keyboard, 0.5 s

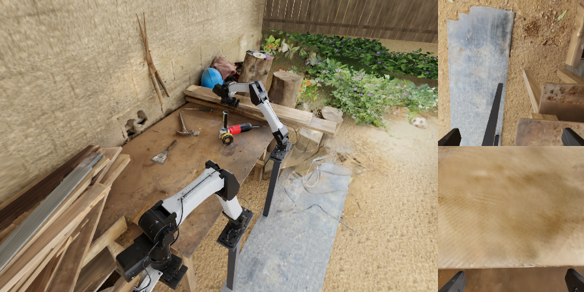R 100 807 1495, 33 71 62, 87 2 -49, 93. L -168 722 257, -6 99 -12, -90 0 43, 92. Camera 929, 0 63 77, 100 0 0

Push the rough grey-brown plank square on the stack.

-
